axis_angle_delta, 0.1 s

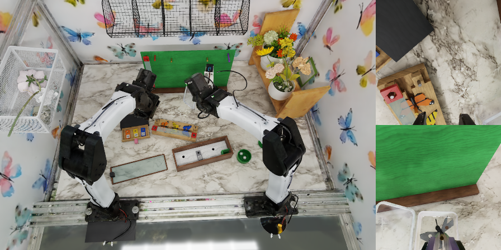R 448 -79 165, 77 -15 -62, -19 -98 0, 22. L 384 153 116, 31 -13 -94, 83 -45 34, 30. Camera -91 16 901, 45 -1 -89, -3 -100 0

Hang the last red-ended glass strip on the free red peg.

right position: 0.5 0.3 0.2; rotation: 0.86 -0.32 0.39 1.7; gripper: 1.8
left position: -2.8 0.2 -1.7; rotation: -0.14 0.86 0.48 12.4; gripper: 3.0
